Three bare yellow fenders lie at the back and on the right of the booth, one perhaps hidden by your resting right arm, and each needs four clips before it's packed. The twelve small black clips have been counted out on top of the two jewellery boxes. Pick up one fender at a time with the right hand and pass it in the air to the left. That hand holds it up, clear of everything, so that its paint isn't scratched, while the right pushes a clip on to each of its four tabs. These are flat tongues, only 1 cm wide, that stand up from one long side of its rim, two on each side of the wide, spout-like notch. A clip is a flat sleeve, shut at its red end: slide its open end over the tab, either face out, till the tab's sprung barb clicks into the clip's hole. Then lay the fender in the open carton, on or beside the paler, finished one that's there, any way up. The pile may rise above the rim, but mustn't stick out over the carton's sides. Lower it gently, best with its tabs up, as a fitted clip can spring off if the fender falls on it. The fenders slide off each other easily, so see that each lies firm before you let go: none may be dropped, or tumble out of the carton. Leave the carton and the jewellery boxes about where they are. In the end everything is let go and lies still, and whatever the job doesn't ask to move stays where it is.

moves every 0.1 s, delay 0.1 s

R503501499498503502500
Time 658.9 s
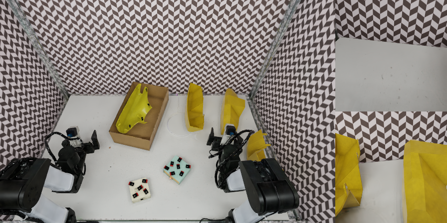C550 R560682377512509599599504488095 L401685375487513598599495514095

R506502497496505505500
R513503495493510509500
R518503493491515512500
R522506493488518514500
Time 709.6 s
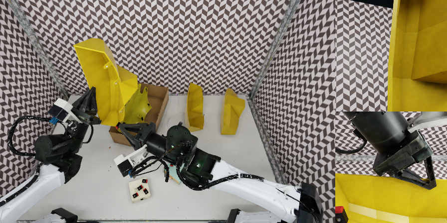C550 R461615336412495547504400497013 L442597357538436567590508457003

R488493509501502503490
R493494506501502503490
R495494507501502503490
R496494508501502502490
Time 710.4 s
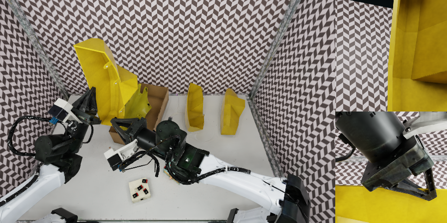C550 R455613339412493547505400496013 L442597357538436567590508457003

R500498508
R502498506
R502497505
R502497505
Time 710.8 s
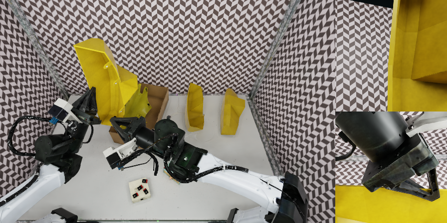C550 R455614340412493548505400496013 L442597357538436567590508457003

R502497505
R502498504
R501499503
hold
hold
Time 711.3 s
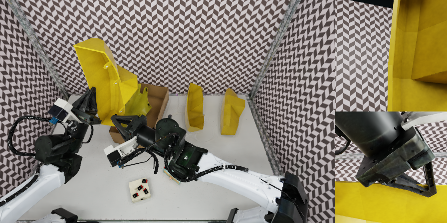C550 R456613341413492549506400495013 L442597357538436567590508457003

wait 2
R502501504499501500490
R505501508499503500490
R509501515500505500490
R511501518500505500490
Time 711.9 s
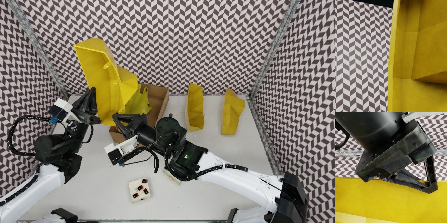C550 R457613344414492550506400495013 L442597357538436567590508457003

R512501518499505500490
R508501512499504500490
R504500506
R503500503
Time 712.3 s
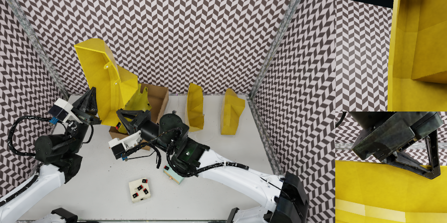C550 R459613347415492552506400495013 L442597357538436567590508456003

R502500502499502500490
R502500501
R501501501
hold
R499500498499500500490
R498501496
R497500494499499500490
R496501492
R494501490499498500490
R494501490
R495500491
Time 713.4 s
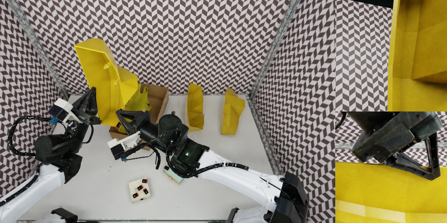C550 R458613346416492553506400495013 L442597357538436567590508456003

R495501491
R495501491
R495501492
R495501491499497500490
R495501491499497500490
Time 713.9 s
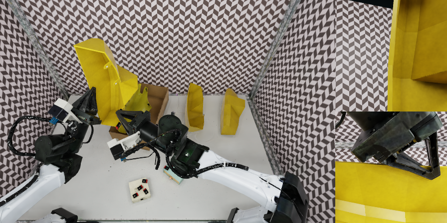C550 R458613346416492554506400495013 L442597357538436567590508456003

R495501492499497500490
R496501492499497499490
R496502493499496499490
R496502493499496499490 L501501502
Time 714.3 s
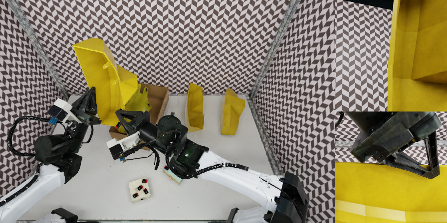C550 R458612346416491554507400494013 L442597356538435566589508456003

R496503494499497499490 L501502503
R497503494500497499490 L501502503
R497503494500497499490 L501502503
R497503494500497499516 L501502503
R497503494500497499515 L501502502
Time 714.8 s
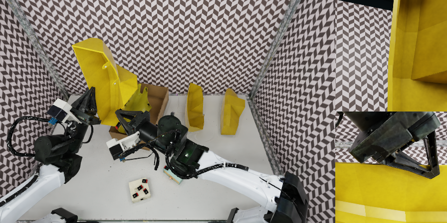C550 R458612346416491554507400495015 L442597356538435566589508456003

R497503495500497499513 L501502502
R506502509500504499500
R510501516500507500500 L500497497
R509501516500507500500 L500496496
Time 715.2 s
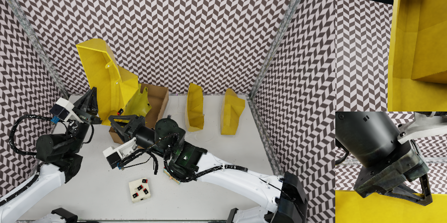C550 R455613340411492546506400496028 L442598358538437568590508457003

R518501509500508501500 L500496496
R526501502499508501500 L500496496
R525513496493509498500 L499496497
R520520494488510495500 L499496497
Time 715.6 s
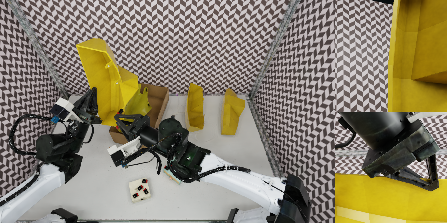C550 R460615342414494551505400497028 L442598358538437568590508457003

R512533496482511492500 L499496497
R507547497478512489500 L500497497
R506553498476513487500 L500497497
R508552498476513487500 L500498498
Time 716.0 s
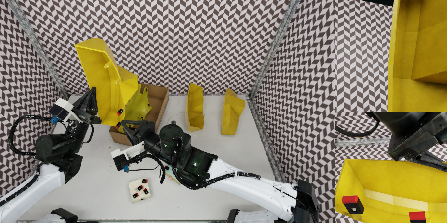C550 R463623340419510558498401514028 L442598357538436567590508457003

R508550498476513488500
R508547498476513488500
R506544498476513489500
R506544497476513489500
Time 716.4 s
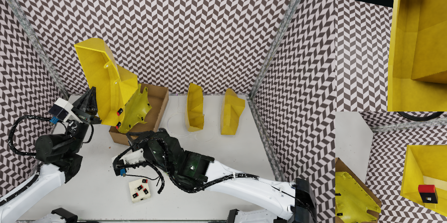C550 R465638339429534562489408537028 L442597357538436567590508457003

R507544495476513489500
R507545494477513488500
R507545493477513488500
R507544492477512488500
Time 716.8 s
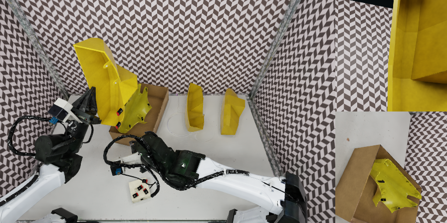C550 R466651337441555559484421559028 L442597357538436567590508457003

R508544492477512488500
R509543492477512488500
R508543491476512488500
R508544490476512488500
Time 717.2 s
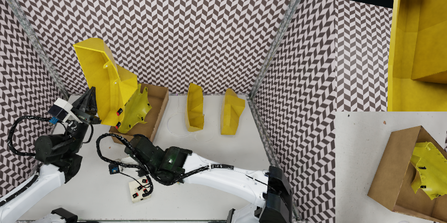C550 R467664336455573551484437576028 L442597357538436567590508457003

R508544488475511489500
R509544488475511489500
R509543488475511489500
R507542487475510489500
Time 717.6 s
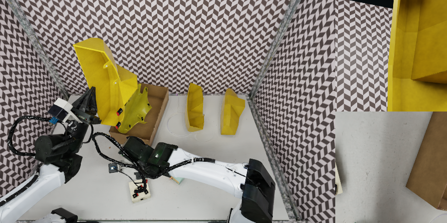C550 R469677334468587537488457590028 L442597357538436567590508457003

R506530488481507492500
R506527488483506492500
R506523488484506493500
R504523490485506493500
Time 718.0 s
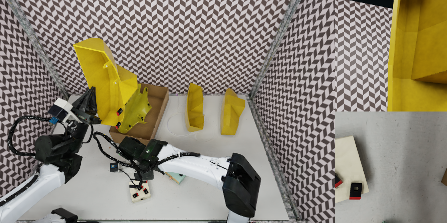C550 R470686332477594525493473596028 L442597357538436567590508457003

R505521491487504493500
R506518490488503494500
R505514491489503495500
R504513492490503495500
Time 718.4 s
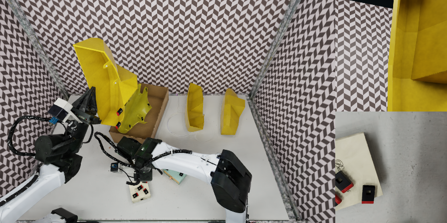C550 R471691331482597516496483598028 L442597357538436567590508457003

R503514493491502495500
R504514492491502495500
R505514492491502495500
R505512493492502495500
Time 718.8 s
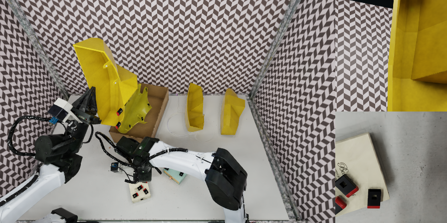C550 R471694330484598511498488599028 L442597357538436567590508457003

R504509494493501496500
R503507494494500496500
R503505494495500497500
R503504495496500497500
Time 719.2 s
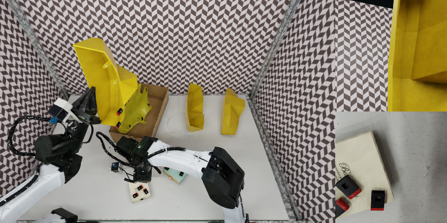C550 R471695330485599509499491600028 L442597357538436567590508457003

R504505494496500497500
R504505495496500497500
R504504495497500497500
R503503497
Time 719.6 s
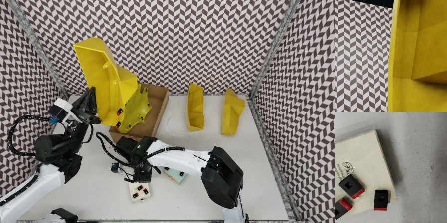C550 R471696329487599506499493600028 L442597357538436567590508457003

R502501498
hold
hold
hold
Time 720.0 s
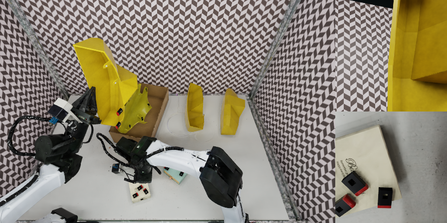C550 R472696329488599505499494600028 L442597357538436567590508457003

R501509500498504498500
R503518499497508497500
R503517499497507497500
R504518499497505496500
R504518499498503496500
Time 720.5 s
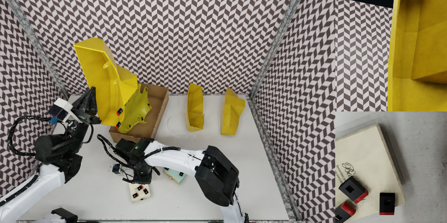C550 R472700328492600503505497600028 L442597357538436567590508457003

R504519499498502496500
R504517499498501496500
R504514499498501497500
R504513499499500497500
